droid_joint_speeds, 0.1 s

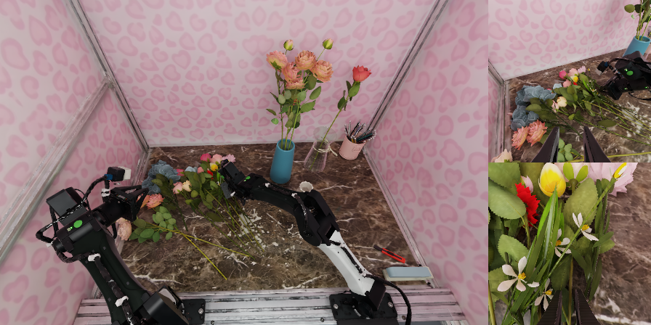R joints 47 144 122 -32 15 17, 449 124 49, 56 26 -79, 42 -91 0, 15. L joints 45 64 66 -54 60 46, 274 370 309, 84 -39 -38, -42 -91 1, 25. Camera -96 71 876, 63 -1 -77, -3 -100 -1

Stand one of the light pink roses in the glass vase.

[0.00, 0.00, -0.01, 0.00, 0.00, 0.00, 0.84, 0.00, 0.00, 0.00, 0.00, 0.00, 0.00, 0.73]
